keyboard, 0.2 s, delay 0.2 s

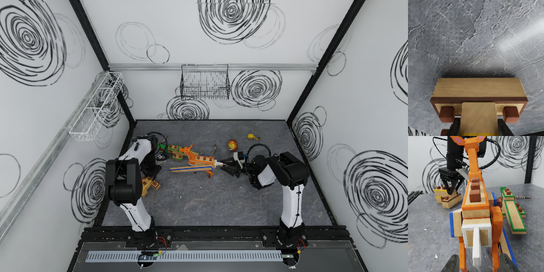R 106 779 446, -99 -2 14, 14 6 99, 37. L -273 820 394, -13 97 -21, 83 -1 -56, 32. Camera 886, 0 77 64, 100 -1 0

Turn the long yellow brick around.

L> x13
